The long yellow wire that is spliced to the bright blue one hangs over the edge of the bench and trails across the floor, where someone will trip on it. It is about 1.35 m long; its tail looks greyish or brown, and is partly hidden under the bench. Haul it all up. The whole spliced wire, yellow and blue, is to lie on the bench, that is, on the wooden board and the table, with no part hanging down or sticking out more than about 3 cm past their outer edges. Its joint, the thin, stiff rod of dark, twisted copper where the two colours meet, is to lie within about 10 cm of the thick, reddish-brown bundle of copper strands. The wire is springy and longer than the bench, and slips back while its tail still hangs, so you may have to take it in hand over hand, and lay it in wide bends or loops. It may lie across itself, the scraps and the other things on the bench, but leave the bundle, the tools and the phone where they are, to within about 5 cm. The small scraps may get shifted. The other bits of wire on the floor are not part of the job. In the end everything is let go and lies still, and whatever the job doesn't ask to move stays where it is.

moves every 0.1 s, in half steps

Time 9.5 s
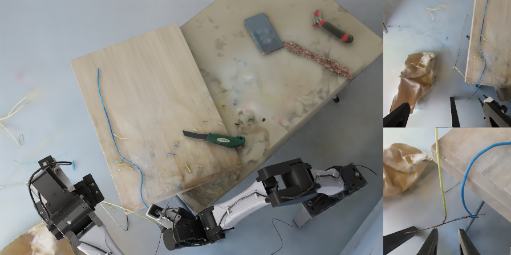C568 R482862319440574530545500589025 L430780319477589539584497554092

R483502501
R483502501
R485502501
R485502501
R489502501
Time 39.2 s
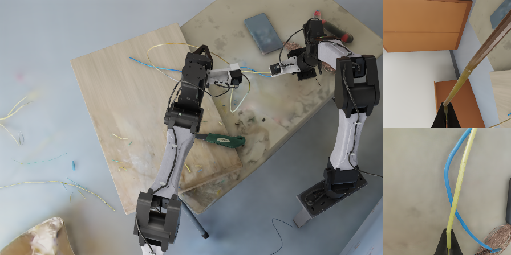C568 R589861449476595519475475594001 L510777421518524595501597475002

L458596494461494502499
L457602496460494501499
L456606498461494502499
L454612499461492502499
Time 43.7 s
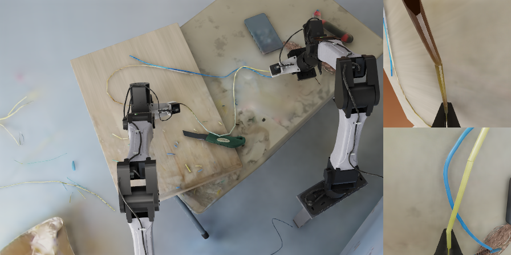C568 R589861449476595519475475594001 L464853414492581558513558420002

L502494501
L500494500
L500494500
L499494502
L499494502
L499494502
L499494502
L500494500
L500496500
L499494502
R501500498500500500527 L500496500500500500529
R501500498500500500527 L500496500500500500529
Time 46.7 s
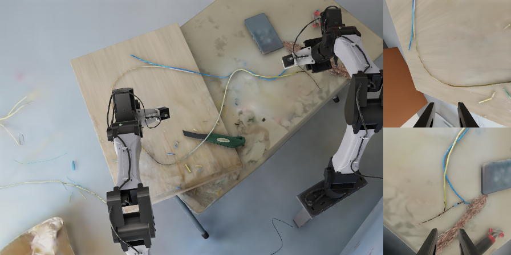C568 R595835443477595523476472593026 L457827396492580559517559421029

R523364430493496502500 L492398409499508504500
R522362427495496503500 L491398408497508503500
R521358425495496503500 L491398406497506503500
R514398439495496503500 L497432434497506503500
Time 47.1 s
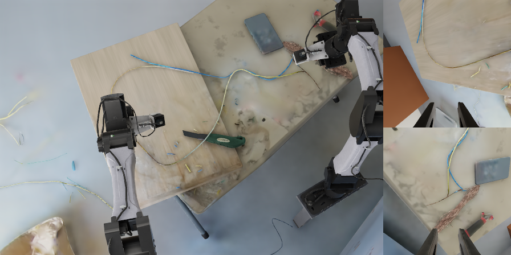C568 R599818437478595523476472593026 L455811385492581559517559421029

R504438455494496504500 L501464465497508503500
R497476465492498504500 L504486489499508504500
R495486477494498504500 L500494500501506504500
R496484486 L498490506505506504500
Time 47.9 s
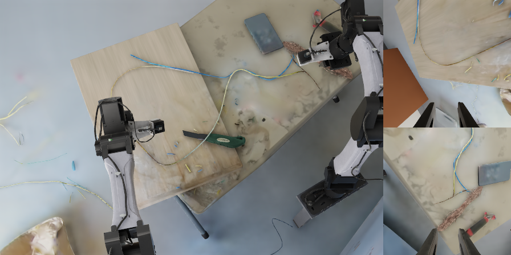C568 R600812431476595519475475594026 L455808379493583556514556419029

R499488502 L497488509506500502500
R500496500 L497492508
L500492506
L501494504
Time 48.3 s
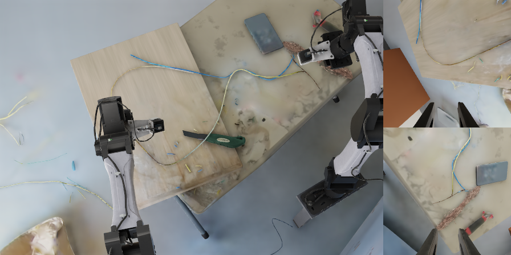C568 R600810431476595520475474593026 L455807380493582557514558420029

L499496502
hold
hold
hold
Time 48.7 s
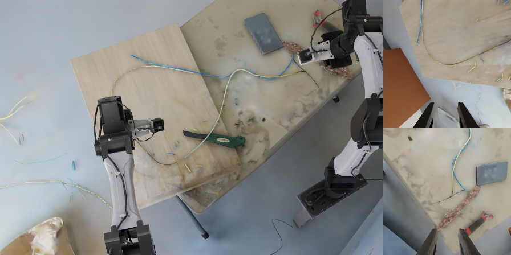C568 R600810431476595520475474593026 L455807380493581558514558420029

hold
hold
hold
hold
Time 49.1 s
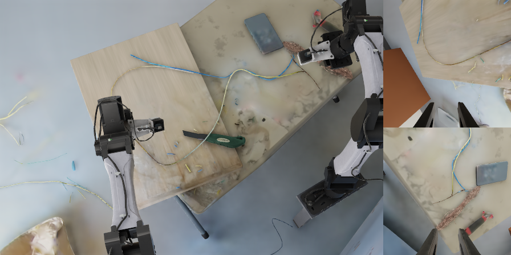C568 R600810431476595520475474593026 L455807380493581558514558420029

hold
hold
hold
hold
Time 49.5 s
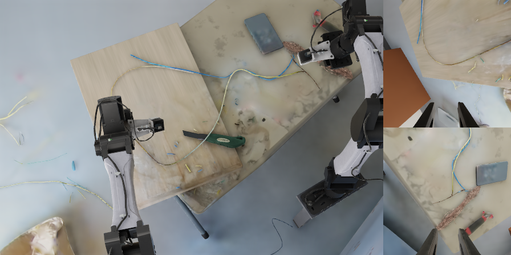C568 R600810431476595520475474593026 L455807380493581558514558420029

done
